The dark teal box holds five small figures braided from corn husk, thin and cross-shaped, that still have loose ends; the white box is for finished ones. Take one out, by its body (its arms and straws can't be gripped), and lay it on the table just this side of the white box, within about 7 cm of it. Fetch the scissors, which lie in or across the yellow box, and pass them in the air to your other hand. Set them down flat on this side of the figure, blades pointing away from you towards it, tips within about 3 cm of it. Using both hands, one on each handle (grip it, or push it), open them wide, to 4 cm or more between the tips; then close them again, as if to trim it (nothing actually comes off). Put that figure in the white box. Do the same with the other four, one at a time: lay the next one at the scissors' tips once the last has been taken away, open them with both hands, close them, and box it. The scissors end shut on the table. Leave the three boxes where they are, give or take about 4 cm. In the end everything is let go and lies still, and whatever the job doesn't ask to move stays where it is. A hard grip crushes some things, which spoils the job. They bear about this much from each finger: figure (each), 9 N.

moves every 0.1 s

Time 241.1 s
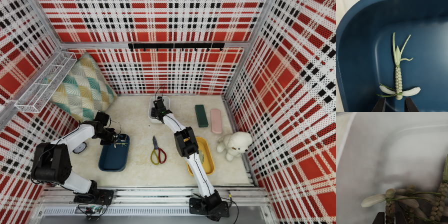C552 R473719420466568565594532514010 L415712353519597516492518402018

R498501502
R501499502
R502498501
R501499501
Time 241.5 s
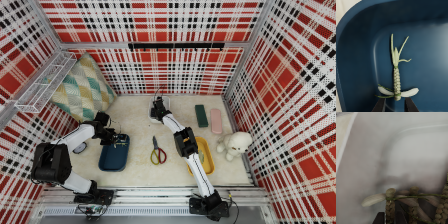C552 R472719420466567566593533514010 L415712352520597515493517402018

hold
hold
hold
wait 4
R502502500499500500511
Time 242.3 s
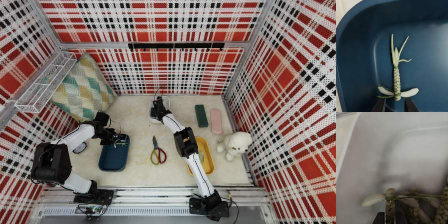C552 R472719420466567566593533514010 L415711352520597515493517402018

R502503499499500500511
R505472499501499500507
R508442498503499501500
R512416484507497500500
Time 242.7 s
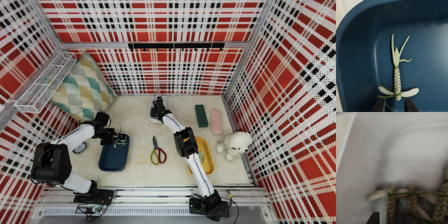C552 R473717419467568565594532514021 L415711353520597515493517402018

R516389472513495500500
R519392456515493499500
R518409449516493499500
R518451442512493497508
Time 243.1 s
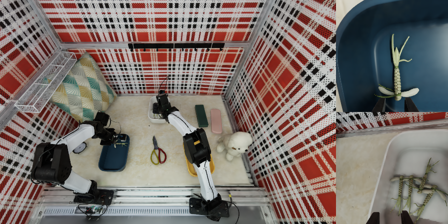C552 R479690408465562570593530520021 L415711353520597515493517402018

R517486438509494495508
R515505429506493494500
R514506425506493494500
R516498423508493495500
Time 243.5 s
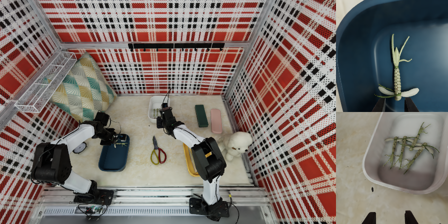C552 R486695384466566567594523525028 L415711353520597515493517402018

R518492425509494495500
R520497425508494495500
R521506424505494494500
R519519431502495492500
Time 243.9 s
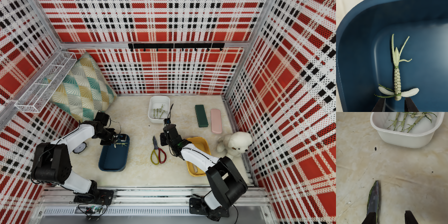C552 R492698355466567566593516532028 L415711353520597515493517402018

R517528438500495491500
R512529456500495493500
R509527468499495495500
R505513484501497498500
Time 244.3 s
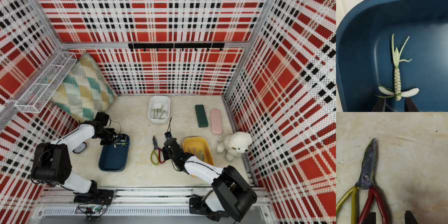C552 R496709340468572561593510536028 L415711353520597515493517402018

R501502492503498500500
R500496496503498500500
R501497496503498500500
R502498495
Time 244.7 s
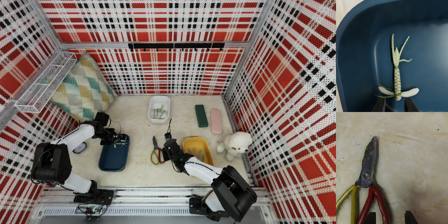C552 R496709340468571562592510537028 L415711353520597515493517402018

R501498495
R501498496
R500498497
hold
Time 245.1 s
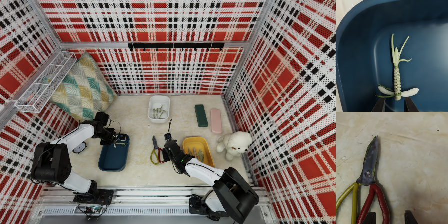C552 R496708339467570563592509538028 L415711353520597515493517402018

hold
hold
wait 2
R494505503502501503500 L497503501499498502507
R489508506505501505500 L495506500497496504507
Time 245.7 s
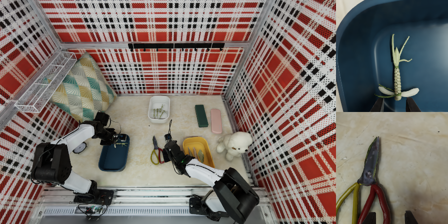C552 R496708339466570563592509539028 L415711353520597515493517402021

R487520503504501504500 L495511502496495506500
R489529500501501503500 L495516502494494507500
R492527499500501502500 L498520502495497505500
R495522500500502502500 L500521502497499502500
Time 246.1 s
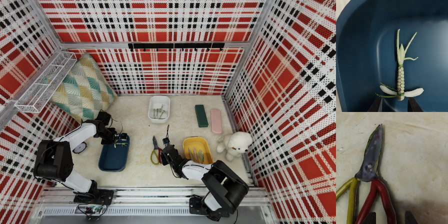C552 R493718337465569564591509540028 L414713354515598514497515401025

R497517500499502501500 L500518499497500501500
R500518498497501499500 L500518495496500501500
R501514498497501499500 L499518491495500501500
R501510498497501499500 L499516490494500501500
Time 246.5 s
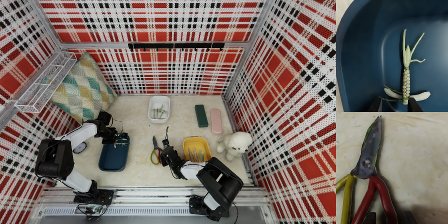C552 R493721337466569563591508540028 L414714356515598516497517401025

R501507498 L499515490494500501500
R501506499 L499514491495500501500
R501506499 L499514491495500501500
R501506499 L499513491495500501500
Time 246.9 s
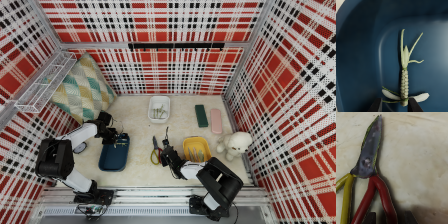C552 R493721337466569563591508540028 L414716355515598515497515401025

R501506499 L499512492495500501500
R500504499 L500508495497500501500
R500502500 L500503497
hold
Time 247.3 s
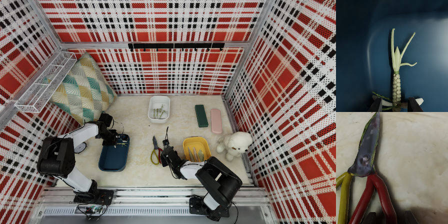C552 R493722337466570563592509539028 L414718353515598511497512401025

hold
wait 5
R501502499
R501502499
R501501499500500500472 L500503503501500500500
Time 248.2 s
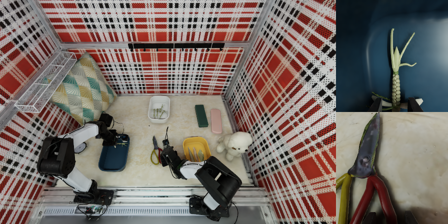C552 R493722337466570563592509539021 L414718353514598511497512401025

R501500499500500500472 L500507506502500500500
R500500499500500500488 L500510504
R500500499500500500488 L500512501500500500500
R500500499500500500488 L500513498498500500500
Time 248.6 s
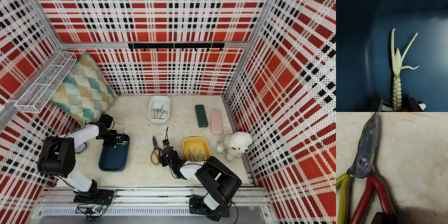C552 R493722337466570563592509539013 L414720354514598512497513401025

L500513496496500500500
L499514495495500500500
R501500499 L499515493494500501500
R501500501500503500490 L499515493495500501489
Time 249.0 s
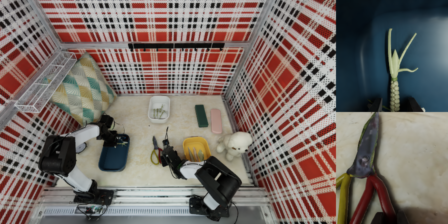C552 R493722337466570563592509539013 L414721353514598511497512401025

R502499503500506500490 L499515493495500500489
R502498505500509500490 L499511495497500500489
R502498507500511500490 L499507498498500500495
R503498508501512500490 L499504498
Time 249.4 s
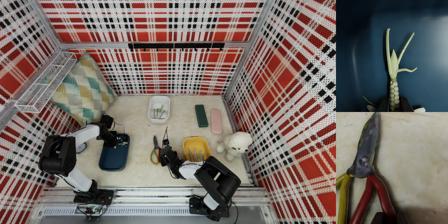C552 R493722338470571564594509533013 L414722352514599510497510401011

R503498509501513500490 L499502499
R503498508501512500490 L499480495499500500500
R502498507501510500490 L499457493
R502498505502507500490 L499433486
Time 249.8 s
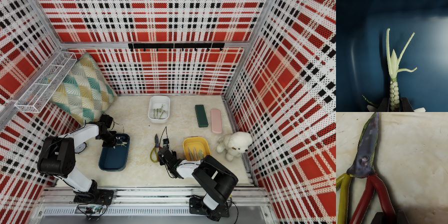C552 R492722339476571567596509525013 L414720351514599508497508400011

R502499504502505500490 L498417483500498500500
R502499503501503500490 L516436494497496501500
R502500502 L534462506494494501500
R502500502 L556491525496494500500
